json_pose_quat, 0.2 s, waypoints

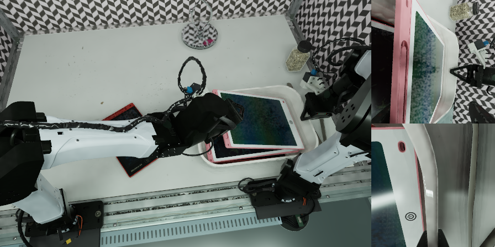R 198 -420 62, 2 22 -98, -1 -98 -22, 7. L 183 -166 151, 45 -71 -54, 8 -57 82, 70. Camera -109 -5 704, 46 -6 -89, -13 -99 0
{"right": {"position": [0.198, -0.420, 0.062], "rotation": [0.110, -0.994, 0.004, -0.010], "gripper": 0.007}, "left": {"position": [0.183, -0.166, 0.151], "rotation": [0.441, 0.867, 0.141, 0.186], "gripper": 0.070}}

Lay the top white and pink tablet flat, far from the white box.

{"right": {"position": [0.182, -0.414, 0.053], "rotation": [0.121, -0.992, 0.007, 0.024], "gripper": 0.000}, "left": {"position": [0.182, -0.169, 0.177], "rotation": [0.480, 0.847, 0.145, 0.178]}}
